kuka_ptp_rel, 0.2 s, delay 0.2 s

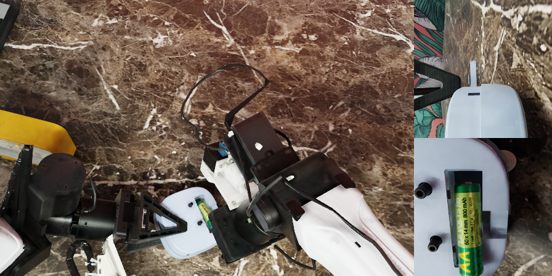R joints 43 106 71 -52 -22 6, 205 -22 56, -21 31 -92, 58 -72 -38, 0. L joints -28 102 11 61 48 104, 199 56 44, 16 -93 -33, -23 29 -93, 38. Camera 124 -13 754, 30 8 -95, 25 -97 0

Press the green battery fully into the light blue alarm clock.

R: PTP_REL {A1 -0.04, A2 -0.21, A3 -0.33, A4 0.05, A5 0.05, A6 -0.13}
L: PTP_REL {A1 -0.06, A2 0.01, A3 -0.01, A4 0.06, A5 -0.04, A6 -0.03}
L: GRIP(21.9)
